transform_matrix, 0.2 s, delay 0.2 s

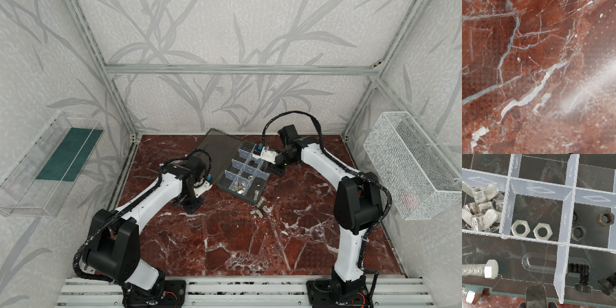R 426 -95 123, 22 46 -86, 94 -33 6, 12. L 267 205 108, 12 1 -99, -68 -73 -9, 37. Camera -117 51 886, 63 0 -77, 0 -100 0
right matrix: 0.260 0.941 0.215 0.426 0.823 -0.332 0.461 -0.095 0.506 0.057 -0.861 0.123; gripper: 0.012
left matrix: 0.725 -0.679 0.119 0.267 -0.685 -0.729 0.011 0.205 0.080 -0.089 -0.993 0.108; gripper: 0.037

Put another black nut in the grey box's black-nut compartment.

right matrix: 0.580 0.698 0.419 0.517 0.700 -0.691 0.182 -0.069 0.417 0.188 -0.890 0.109; gripper: 0.000
left matrix: 0.725 -0.679 0.119 0.267 -0.685 -0.729 0.010 0.204 0.080 -0.088 -0.993 0.108
